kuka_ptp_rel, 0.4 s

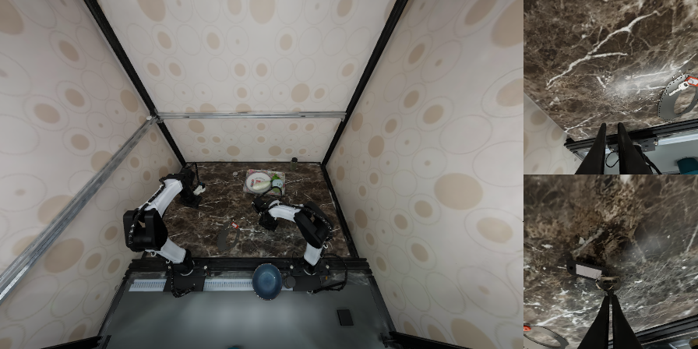R joints 45 101 58 -49 0 78, 200 -105 24, -2 -2 -100, -54 -84 2, 6. L joints 0 92 74 -73 0 19, 278 307 135, -2 0 -100, -32 -95 0, 14. Camera -127 -60 903, 64 -1 -77, 0 -100 0

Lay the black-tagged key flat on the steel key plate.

R: PTP_REL {A1 0.01, A2 0.16, A3 0.02, A4 -0.03, A5 0.00, A6 0.01}
R: GRIP(1.2)
L: GRIP(15.2)
